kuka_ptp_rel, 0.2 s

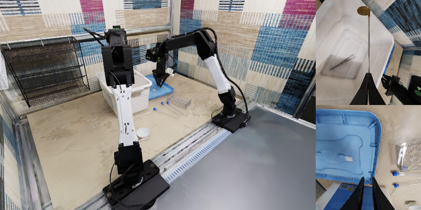R joints 17 123 105 -66 1 111, 421 -176 87, 9 1 -100, -99 7 -9, 19. L joints -28 125 131 -60 3 -54, 481 36 228, 48 -32 -82, 29 -82 49, 2. Camera -327 460 564, 65 -54 -54, -64 -77 0

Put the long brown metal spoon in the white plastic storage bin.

R: PTP_REL {A1 0.10, A2 -0.33, A3 -0.37, A4 0.65, A5 0.31, A6 0.05}
R: GRIP(17.6)
L: PTP_REL {A1 1.10, A2 4.49, A3 1.37, A4 0.84, A5 0.95, A6 1.19}
L: GRIP(0.0)
